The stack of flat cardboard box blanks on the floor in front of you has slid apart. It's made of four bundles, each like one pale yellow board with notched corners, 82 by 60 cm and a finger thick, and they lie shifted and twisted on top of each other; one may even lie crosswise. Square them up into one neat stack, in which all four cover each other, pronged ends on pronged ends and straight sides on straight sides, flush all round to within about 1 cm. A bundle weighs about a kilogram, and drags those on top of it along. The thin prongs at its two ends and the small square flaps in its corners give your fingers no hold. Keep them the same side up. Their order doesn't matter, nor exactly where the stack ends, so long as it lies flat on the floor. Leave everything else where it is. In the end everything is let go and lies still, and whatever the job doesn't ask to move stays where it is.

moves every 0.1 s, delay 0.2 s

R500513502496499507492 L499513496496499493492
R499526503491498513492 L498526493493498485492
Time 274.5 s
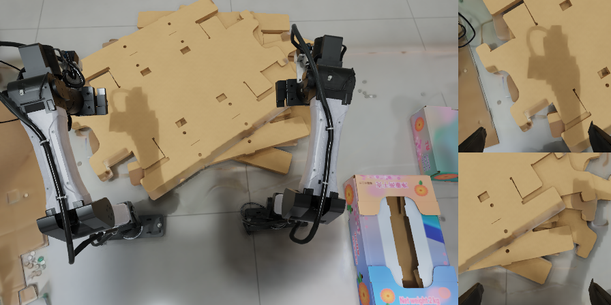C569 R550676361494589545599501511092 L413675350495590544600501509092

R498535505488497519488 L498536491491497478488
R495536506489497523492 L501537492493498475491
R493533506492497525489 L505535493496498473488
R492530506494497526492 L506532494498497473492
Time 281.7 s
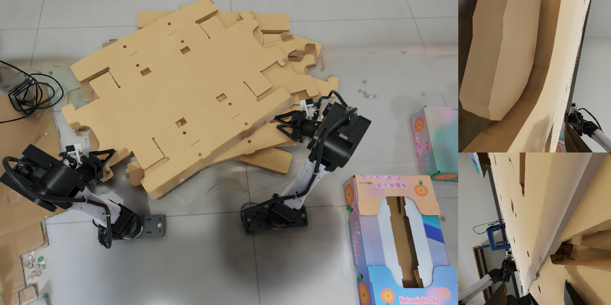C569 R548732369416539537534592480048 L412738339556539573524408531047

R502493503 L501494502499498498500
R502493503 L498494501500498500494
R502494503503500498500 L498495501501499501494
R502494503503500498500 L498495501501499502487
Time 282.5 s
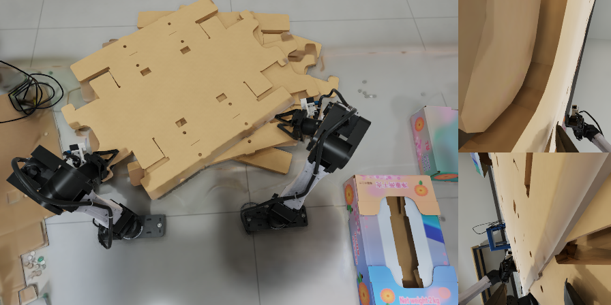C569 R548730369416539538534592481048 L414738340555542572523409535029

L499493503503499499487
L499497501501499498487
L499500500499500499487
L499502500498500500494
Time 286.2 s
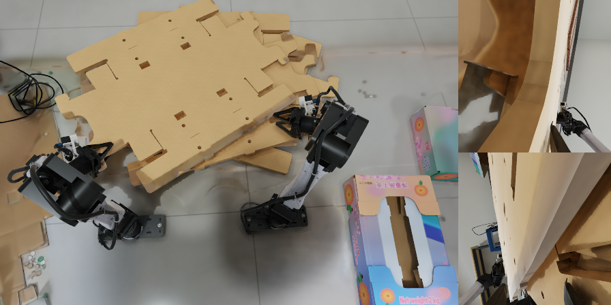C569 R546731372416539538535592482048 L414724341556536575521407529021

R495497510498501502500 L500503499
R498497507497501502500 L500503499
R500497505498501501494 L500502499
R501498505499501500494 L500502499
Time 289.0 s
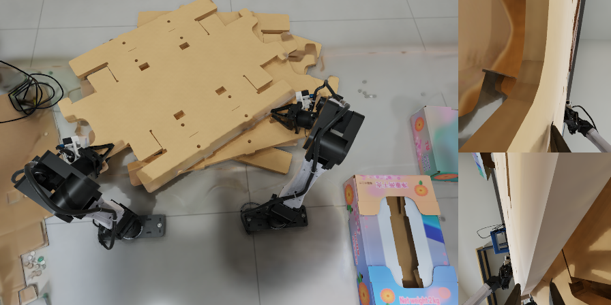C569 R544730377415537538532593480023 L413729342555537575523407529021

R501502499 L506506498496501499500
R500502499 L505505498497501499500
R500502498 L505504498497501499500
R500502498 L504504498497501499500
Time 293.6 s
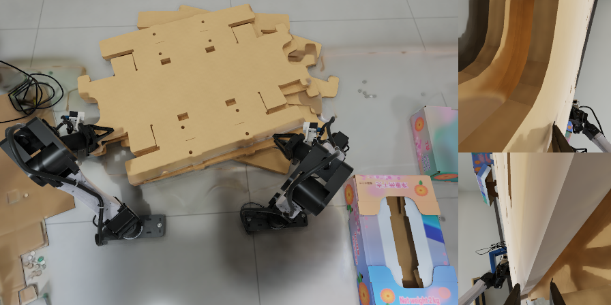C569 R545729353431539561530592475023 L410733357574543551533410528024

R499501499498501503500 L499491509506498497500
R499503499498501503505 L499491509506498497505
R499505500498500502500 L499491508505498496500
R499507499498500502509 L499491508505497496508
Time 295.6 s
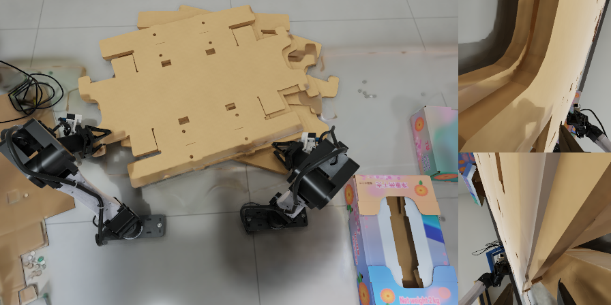C569 R545735346430545556528589464037 L406735355571549550537413533037

R509465504508499497500 L489469502506498500500
R509454509509499497500 L491459505507498501500
R510450511509500497500 L491452507508497502500
R511464521508495498510 L487459521511490506509
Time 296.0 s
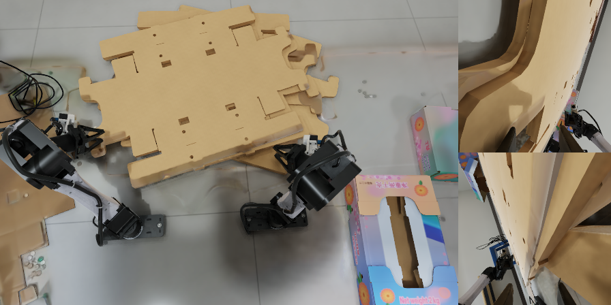C569 R545729342428544554528589464037 L403730353573548549535413534037

R512476531508490498510 L485469534512484509509
R511485538507485500517 L487474541512478502514
R508489539505482502512 L499476539510477491509
R508491540506481502510 L502480537510480482508
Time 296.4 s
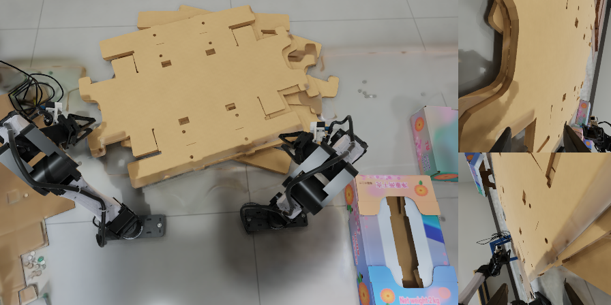C569 R548719348426544550533589470049 L396723361560553560548417526048

R508494541508481502505 L504482534511483476500
R506497530508486501500 L508485519506489476500
R505500525508489501500 L512487509502494475500
R504499522507491501500 L508487509505497480500
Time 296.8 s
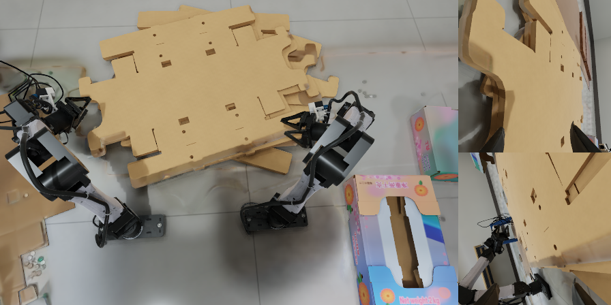C569 R550716358416542534535591476062 L391720377544541580546413519058

R504508519506494501500 L507496506505500486500
R502515513505497501500 L510511498500502486500
R501514509504499502500 L511517494498503488500
R500513508503500503500 L509515493499503491500
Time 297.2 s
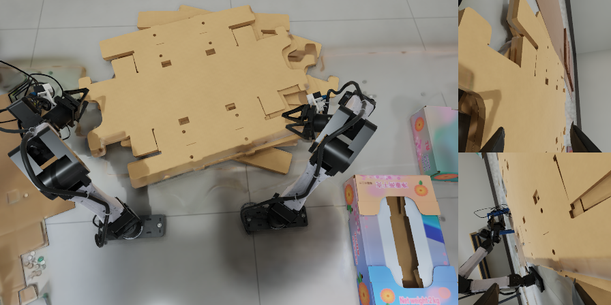C569 R551717363413541527538591483062 L391717382543531585535408516058

R499514507502501503500 L509510494501504494500
R498514506501501504500 L508510494502504495500
R497513504499501504500 L508510494502504495500
R497513504499501505500 L508510494501504495500
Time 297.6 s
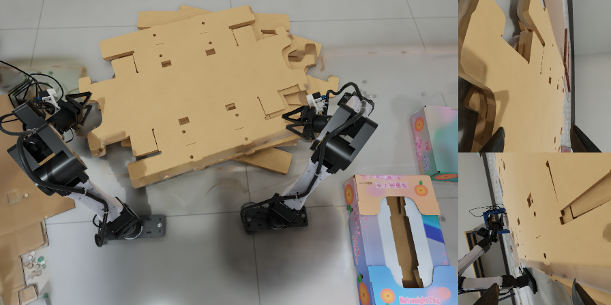C569 R552721364413542527540591487062 L392722382544532584531407519058

R497513504500501504500 L508509494501504495500
R497514504500501505500 L508509494502504496500
R496511504500501505500 L508506494502504496500
R496508504499501505500 L508504494502504495500
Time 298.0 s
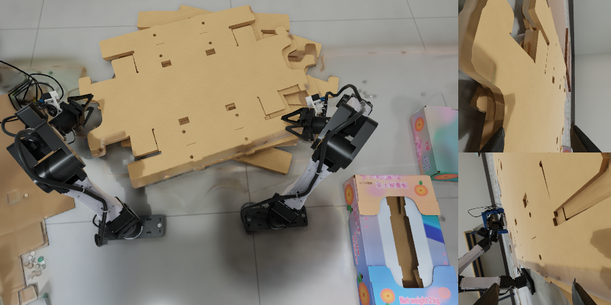C569 R552723364413542527540591487062 L392725382544532584530407519058

R497505504500501504500 L508501495502504496500
R497504504500501504500 L508501494502504496500
R497504504500501504500 L508501494502504496500
R497504504500501504500 L508501494502504495500
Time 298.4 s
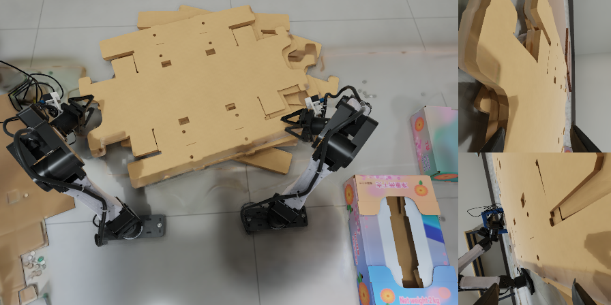C569 R552725364413542527539591487062 L392726382544531584530407519058

R497503504500502504500 L506500495501503496500
R498501504501502503500 L503499497501502497500
R499499503 L501498498
R499499502
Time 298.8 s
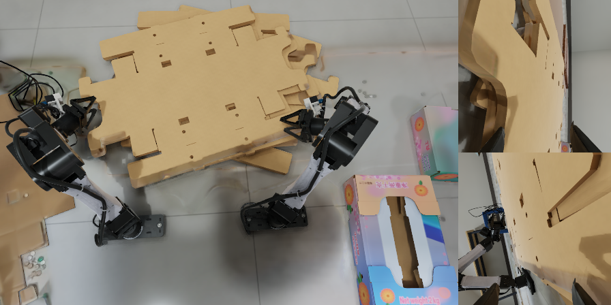C569 R552726364412540526538592486062 L394727381547529583528406517058

hold
hold
hold
hold
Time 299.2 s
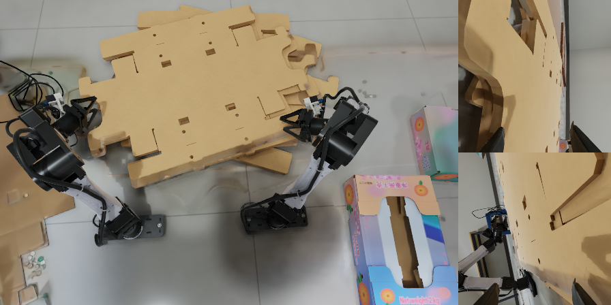C569 R551726365412539528536592486062 L394726380549528583527405516058

R500510499 L500510500
R499518499 L500518500
R498521498 L501523500
R498514498 L501517500
R499510499 L500512501
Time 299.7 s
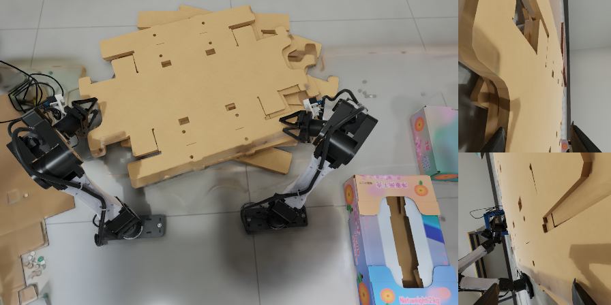C569 R551730365412539528537592487062 L394729380549528583528405515058

R499509500 L499510501
R499510500 L500512501
R499510499 L500512500
R499509499 L500511500
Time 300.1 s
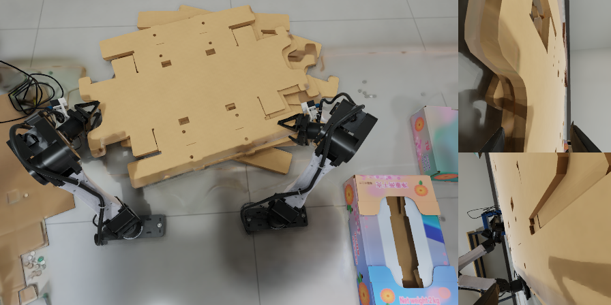C569 R551734364412539528537592487062 L395734380549528583527405516058

R499507499 L499509501
R499506499 L500509501
R499506500 L500508501
R499504500 L500506501
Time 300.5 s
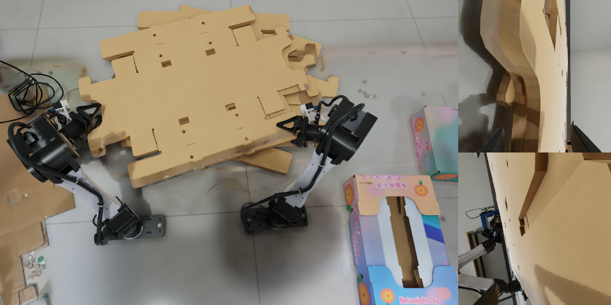C569 R550737364412539528536592487062 L395737380549528583527405516058

R500502500 L500504501
L500502502
L500502502
L500502502
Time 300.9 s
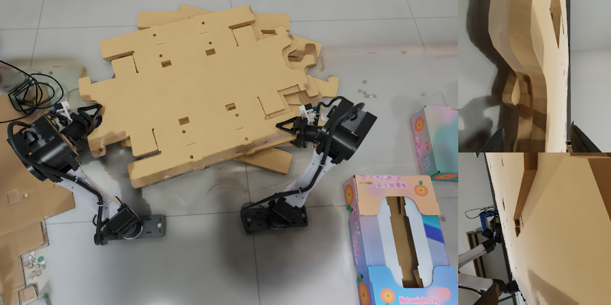C569 R550738364412539528536592487062 L395738380549528583526405516058

L500502501
L500502501
hold
hold
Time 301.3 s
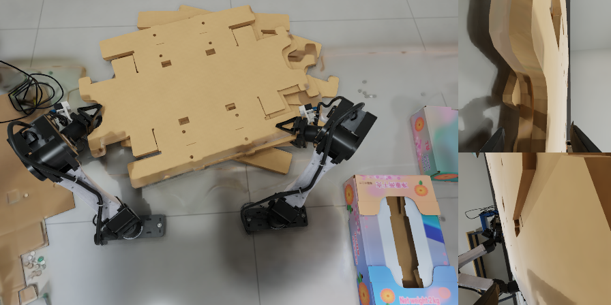C569 R550738364412539528536592486062 L395738380548528583526405516058

hold
hold
hold
R495500498 L506500502
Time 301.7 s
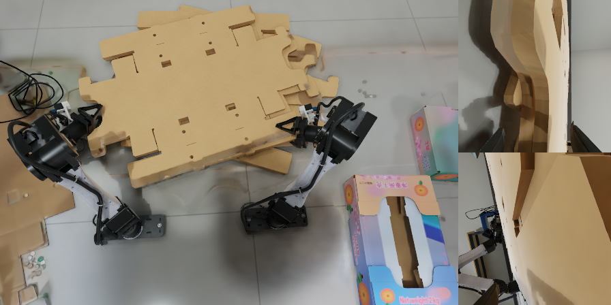C569 R550738364412539528536592486062 L395739380548528583527405517058

R489500497 L511500504
R484499495 L516501505
R483495494 L516500505
R486491496 L513499504
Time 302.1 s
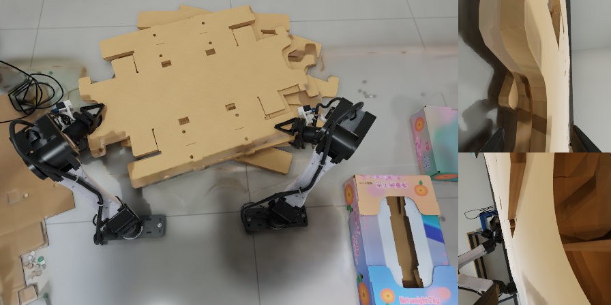C569 R548740363412538527536592485062 L397739381548528583529405515058

R489489498503501499500 L510499503
R493490500 L505497502
R496491500 L501496501
R498492501503500498492 L498496501500499500492
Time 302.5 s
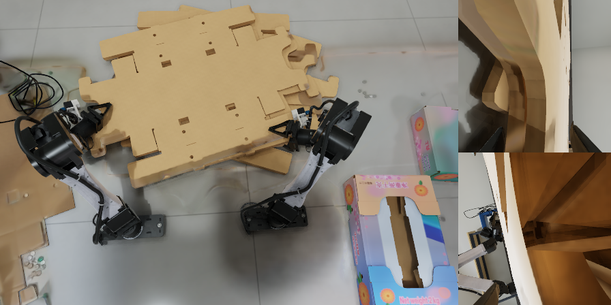C569 R544740361412538527535592484062 L402740382549528583527405516058

R499492501503500498492 L498495501501499501492
R499491502503500498485 L498495501501499501485
R500492501503500498485 L499495501501499501485
R500491502503500499485 L499495501501500501485
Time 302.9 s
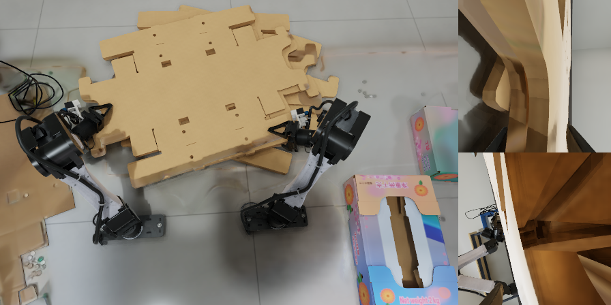C569 R543740361412538527535592483052 L402740383548529583527405517048

R499489503503501501485 L501492501502501500485
R499490503502501501492 L501493501502501500492
R499493503501501501485 L501496501500501500485
R499496503500501502492 L501497501500500500492
